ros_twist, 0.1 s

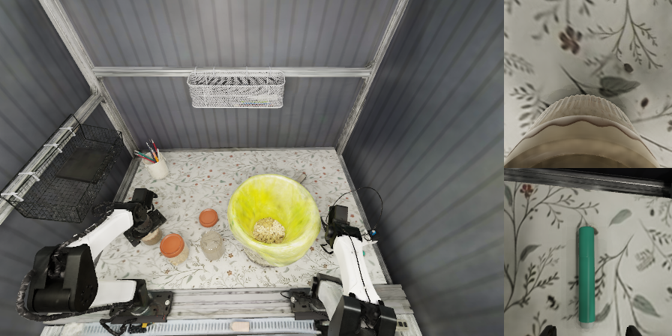R 143 -436 89, 7 -57 -82, -99 -13 1, 43. L 248 338 58, 20 20 -96, 74 -67 1, 94. Camera -130 -71 883, 65 -1 -76, -2 -100 0

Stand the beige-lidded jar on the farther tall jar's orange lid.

right_twist: {linear: {x: 0.000, y: 0.000, z: 0.000}, angular: {x: 0.00, y: 0.00, z: 0.00}}
right_gripper: {position: 0.042}
left_twist: {linear: {x: -0.001, y: 0.005, z: -0.006}, angular: {x: 0.00, y: 0.00, z: 0.00}}
left_gripper: {position: 0.094}
